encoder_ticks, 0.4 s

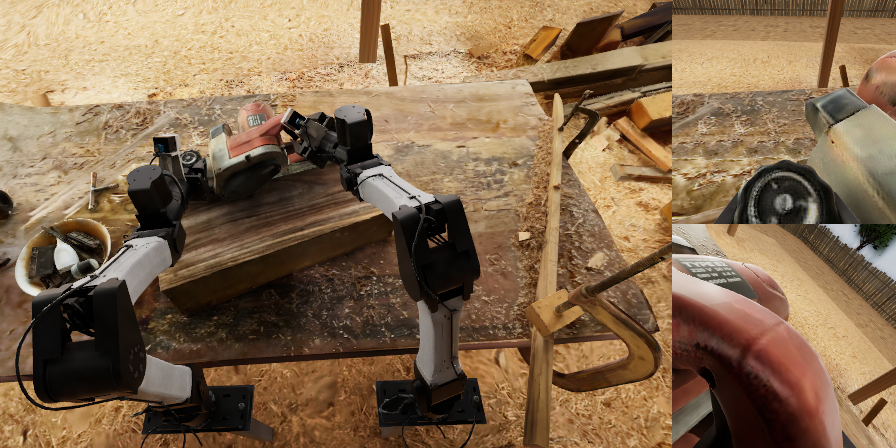R joints 19 114 83 15 -23 -38, 539 20 228, 72 65 -24, 66 -55 51, 57. L joints 7 86 45 27 9 2, 460 259 216, 97 -4 -22, -4 -100 -1, 50. Camera -101 -49 826, 54 -1 -84, -3 -100 -1
2260,3345,2997,2222,1789,1618,57,2125,3023,2563,2359,2149,2070,50

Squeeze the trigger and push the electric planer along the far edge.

2312,3368,3004,2218,1812,1627,53,2178,3022,2559,2349,2119,2084,39
